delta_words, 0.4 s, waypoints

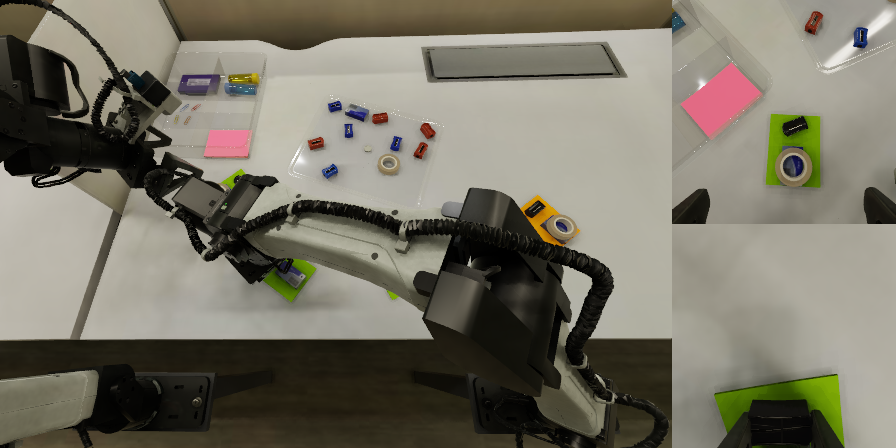R -138 518 173, -14 98 15, 71 -1 70, 34. L -272 392 308, 46 77 45, 70 0 -71, 93. Camera 541, -2 91 42, 100 3 0

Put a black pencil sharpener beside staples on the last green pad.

R down 3 tipaway 0 close 11 L right 0 open 1
